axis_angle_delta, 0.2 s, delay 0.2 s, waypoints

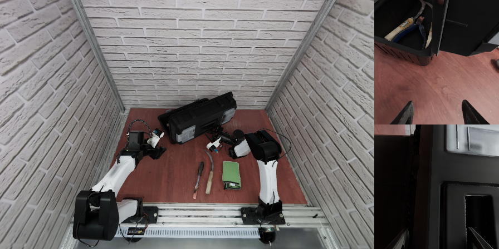R 433 -52 146, 39 92 12, -16 -6 99, 70. L 313 212 145, 58 -50 -64, -63 -78 4, 60. Camera -129 75 878, 64 -1 -77, 0 -100 2

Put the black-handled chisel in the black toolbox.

right position: 0.0 0.0 0.1; rotation: 0.01 -0.27 -0.96 0.3; gripper: 3.8
left position: -3.7 -4.0 -0.7; rotation: -0.32 -0.25 0.91 5.6
